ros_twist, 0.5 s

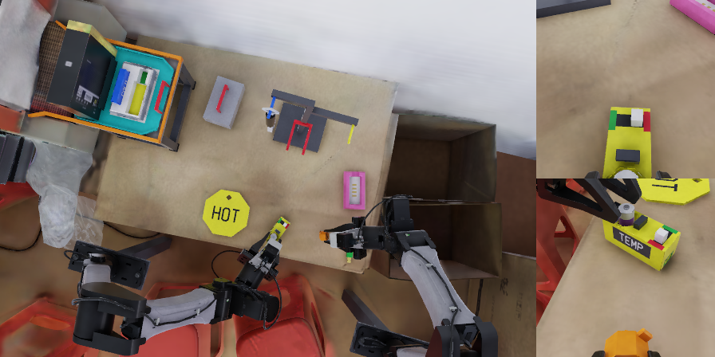R 244 -150 59, -26 82 -51, 95 30 0, 23. L 193 -10 55, 84 -25 -49, -30 -95 -2, 31. Camera 290 26 1010, 6 2 -100, 28 -96 0

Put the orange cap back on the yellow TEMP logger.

right_twist: {linear: {x: 0.000, y: 0.000, z: 0.000}, angular: {x: 0.00, y: 0.00, z: 0.00}}
right_gripper: {position: 0.001}
left_twist: {linear: {x: -0.005, y: 0.002, z: 0.022}, angular: {x: -0.05, y: 0.00, z: 0.00}}
left_gripper: {position: 0.032}
